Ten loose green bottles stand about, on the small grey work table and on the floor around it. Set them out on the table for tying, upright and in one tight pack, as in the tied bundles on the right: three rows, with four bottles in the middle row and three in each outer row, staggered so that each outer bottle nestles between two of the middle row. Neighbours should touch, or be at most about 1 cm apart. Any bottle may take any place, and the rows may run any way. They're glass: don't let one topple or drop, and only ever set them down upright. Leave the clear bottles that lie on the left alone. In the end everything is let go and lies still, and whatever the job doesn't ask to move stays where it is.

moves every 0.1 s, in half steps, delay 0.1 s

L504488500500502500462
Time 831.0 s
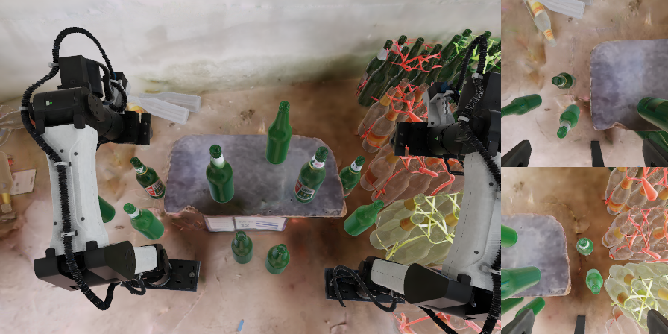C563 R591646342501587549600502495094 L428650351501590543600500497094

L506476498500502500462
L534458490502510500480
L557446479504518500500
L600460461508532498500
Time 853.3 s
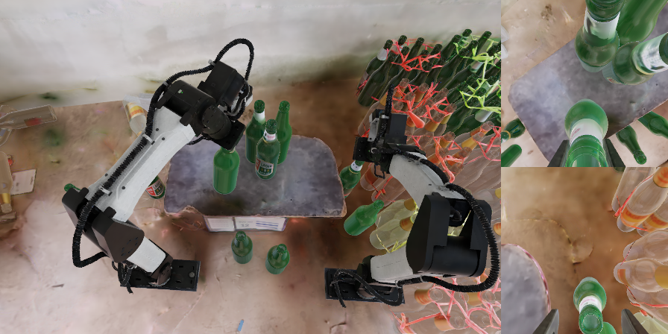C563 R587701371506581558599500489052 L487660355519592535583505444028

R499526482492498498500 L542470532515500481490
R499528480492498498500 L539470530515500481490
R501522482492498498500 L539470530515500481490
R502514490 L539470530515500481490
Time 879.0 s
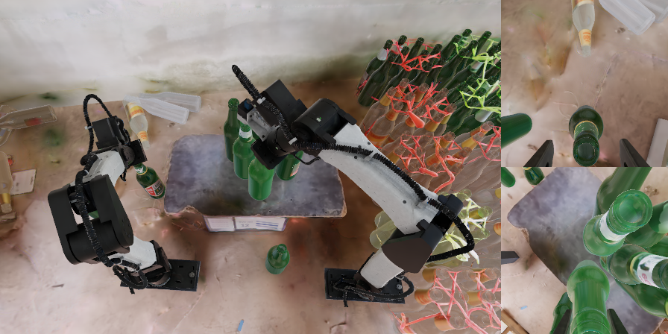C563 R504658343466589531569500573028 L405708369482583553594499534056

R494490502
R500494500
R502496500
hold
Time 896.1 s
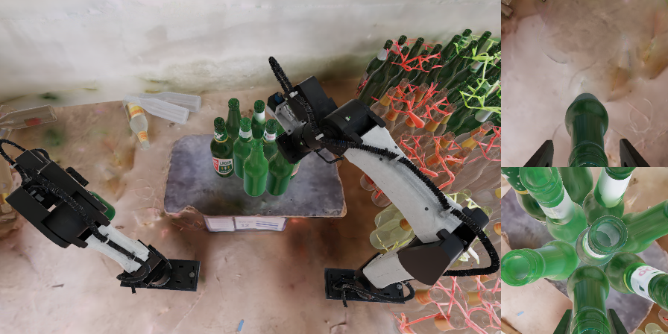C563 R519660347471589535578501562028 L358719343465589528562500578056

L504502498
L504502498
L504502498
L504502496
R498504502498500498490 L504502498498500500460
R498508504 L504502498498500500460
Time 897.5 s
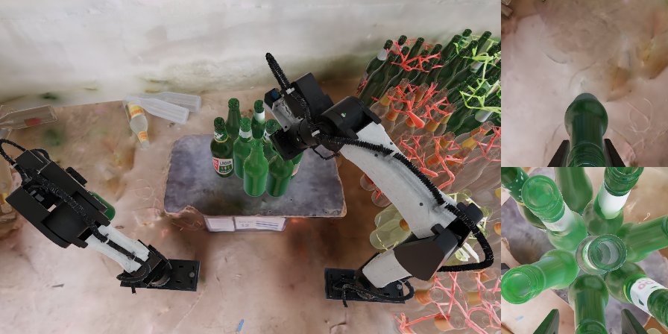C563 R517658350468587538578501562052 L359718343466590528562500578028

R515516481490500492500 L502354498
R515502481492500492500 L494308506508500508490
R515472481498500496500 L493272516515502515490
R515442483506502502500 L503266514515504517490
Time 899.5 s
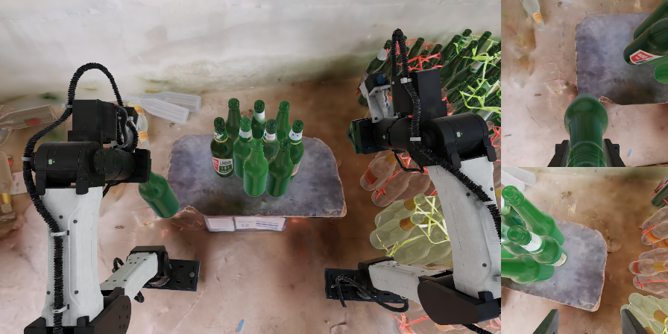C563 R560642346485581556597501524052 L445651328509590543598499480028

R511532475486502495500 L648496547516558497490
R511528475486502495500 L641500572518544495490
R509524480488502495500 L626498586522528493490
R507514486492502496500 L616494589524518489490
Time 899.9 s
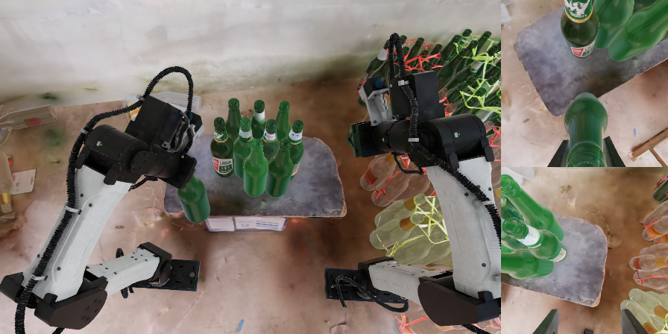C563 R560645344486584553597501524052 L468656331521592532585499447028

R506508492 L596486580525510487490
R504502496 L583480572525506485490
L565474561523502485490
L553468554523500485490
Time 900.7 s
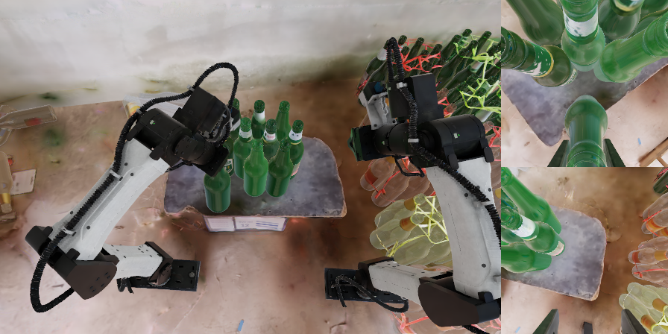C563 R561646342488585551597500523052 L480660339523592532580501440028

L530468539519496483490
L530468539519496483490
L528468535519496485490
L519470523515496487490
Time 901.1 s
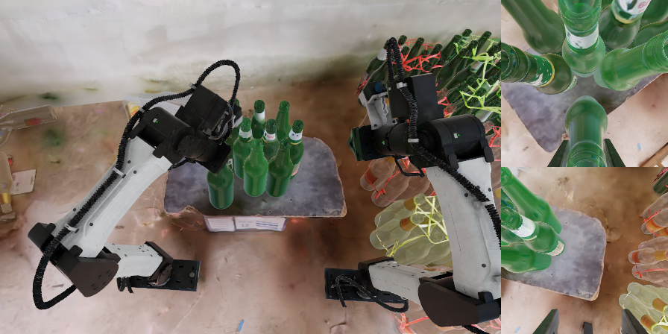C563 R561646342488585551597500523052 L482659342526590536580501441028

L513474515512498491490
L504478510508498496490
L500484504506500498490
L498490502
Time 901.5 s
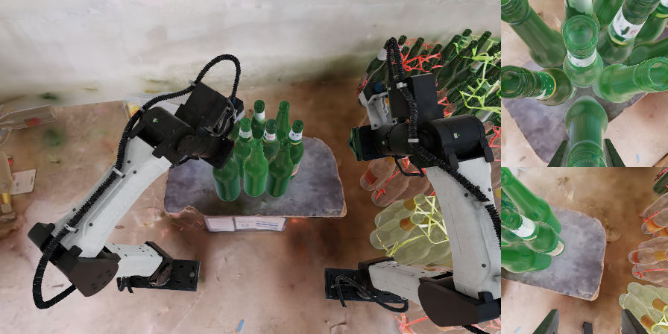C563 R561646342488585551597500523052 L484656344529587540581500441028

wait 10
L504502504
L509506512
L515510519
L521514529
L523516531500498502490
L525516531
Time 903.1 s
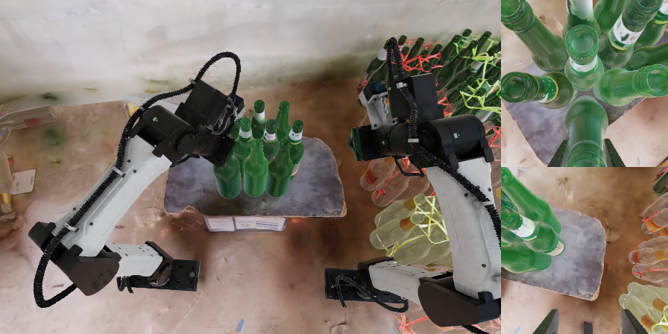C563 R561646342488585551597500523052 L485657346528587540581501442028

L519514523
L515510517
L511508514
L511510512
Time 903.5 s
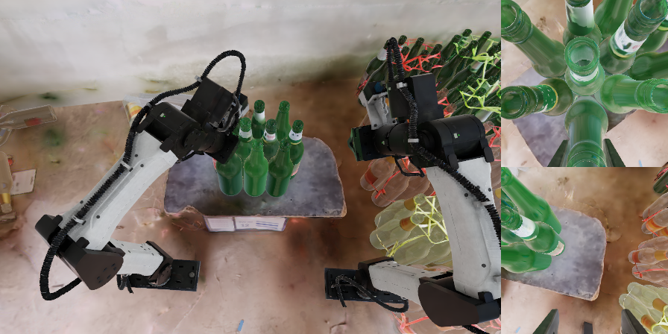C563 R561646342488585551597500523052 L486657347528587541581502442028

L511510512
L511510512
L510510510
L506506506
L504502502
hold
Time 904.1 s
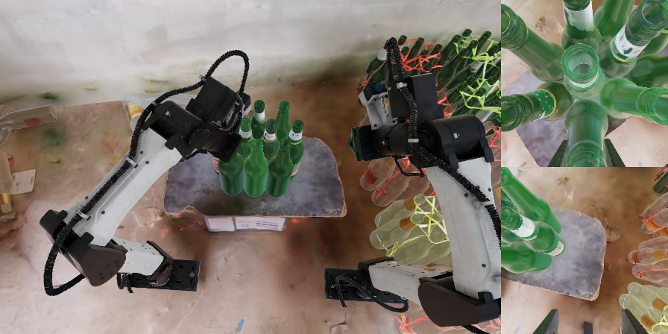C563 R561646342488585551597500523052 L487658348527587540581502442028

hold
hold
hold
hold
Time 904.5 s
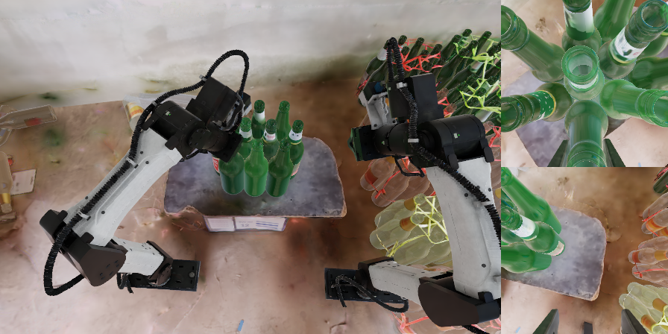C563 R561646342488585551597500523052 L487658349528587541581501442028

L500506502
L502512504498500502490
L502516506496500502490
L502520506494500504490
L502516504
L500512502
L498506500498502502525
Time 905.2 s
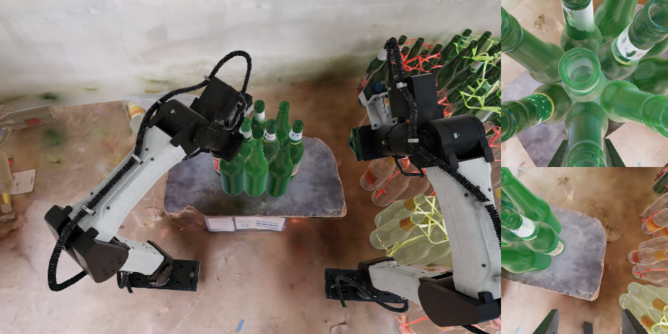C563 R561646342488585551597500523052 L488660349526588539582501442028

L498504498498502500525
L496504498498502502522
L489514488494502504500
L487520485490502506500
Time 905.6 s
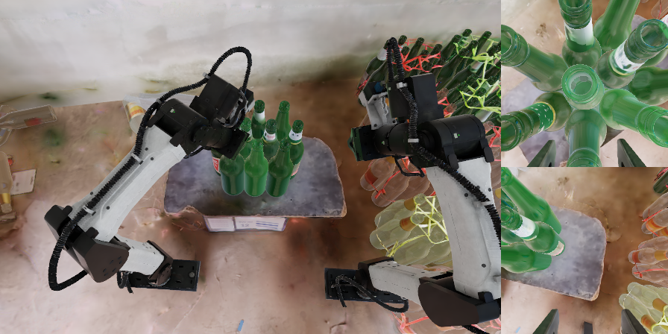C563 R561646342488585551597500523052 L490658351529586542582501442052

L489520484490502506500
L489518484492502506500
L489518484492502506500
L491506484492502506500
L491492486494502504500
L494458490500502498500
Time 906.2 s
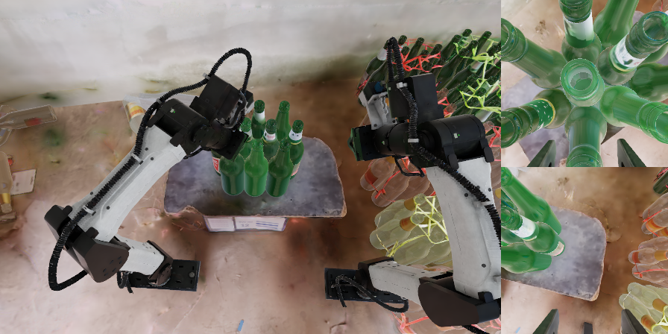C563 R561646342488585551597500523052 L488659350527588540581501442052

L496422496508502492500
L480410499510498492500
L460424496504492496500
L420458492498480500500
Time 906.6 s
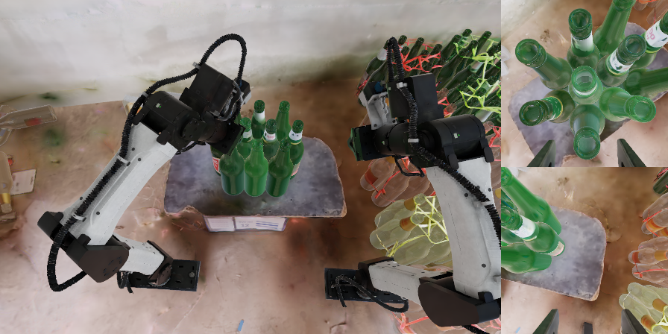C563 R561646342488585551597500523052 L486646350530584546582502443052

L393480487494472500500
L367492484496462500500
L359494481498456498500
L371502482496456500500
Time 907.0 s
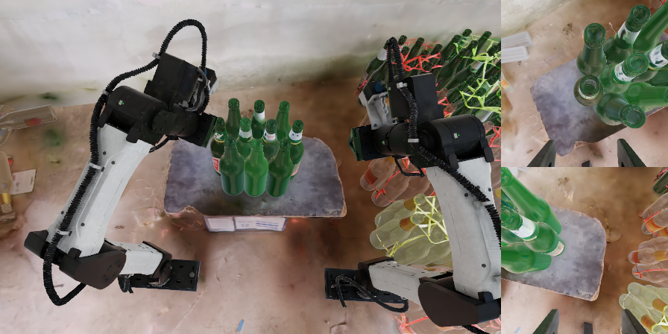C563 R561646342488585551597500523052 L466643350519584551593502462052

L385508487496458500500
L410512494494466500500
L424514494496470498500
L448508494498480498500
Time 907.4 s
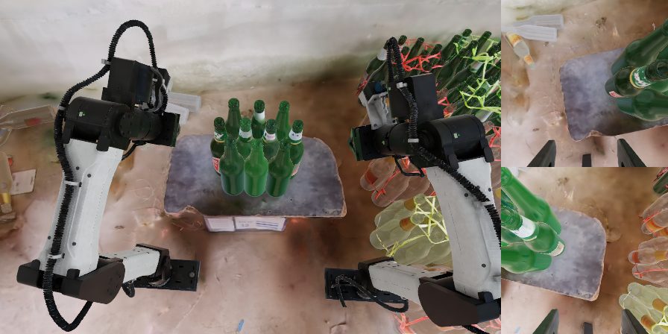C563 R561646342488585551597500523052 L448644350507585553599502485052

L466504494500486498500
L486500495500494498500
L496500494
L498500494
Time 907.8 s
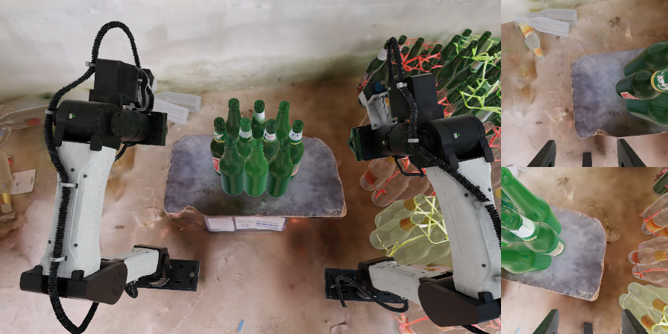C563 R561646342488585551597500523052 L444644350504585553600502490052

L500502494
L500500496
L500502494
L500500496
L500500496
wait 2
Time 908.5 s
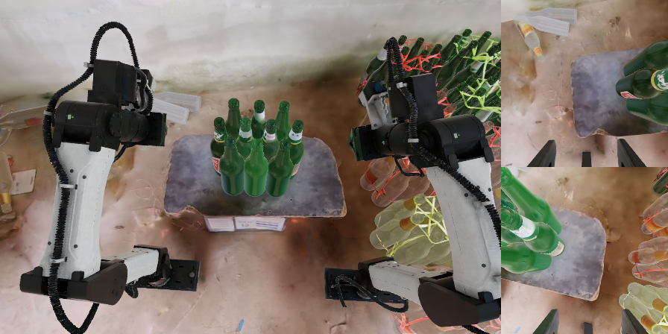C563 R561646342488585551597500523052 L444644349504585553600501491052

hold
hold
hold
hold
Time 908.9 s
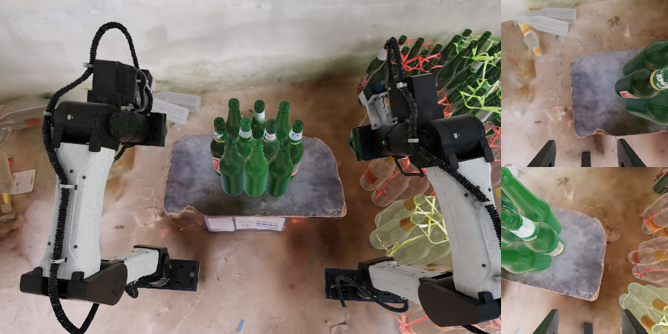C563 R561646342488585551597500523052 L444644349504585553600501491052

hold
hold
hold
hold
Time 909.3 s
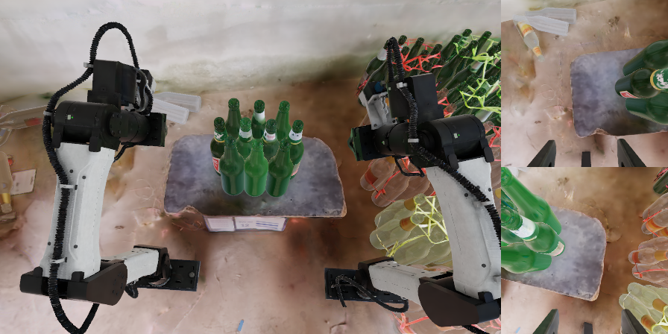C563 R561646342488585551597500523052 L444644349504585553600501490052

hold
hold
hold
hold
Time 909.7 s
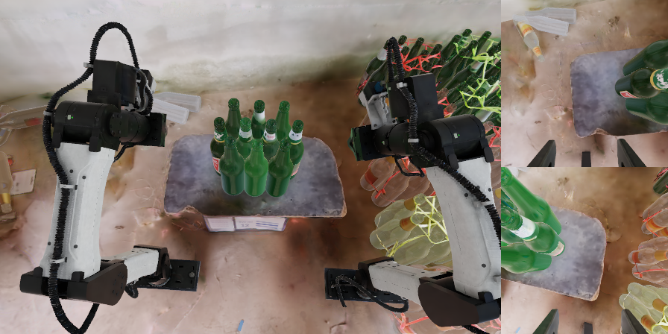C563 R561646342488585551597500523052 L444644349504585553600501490052

done
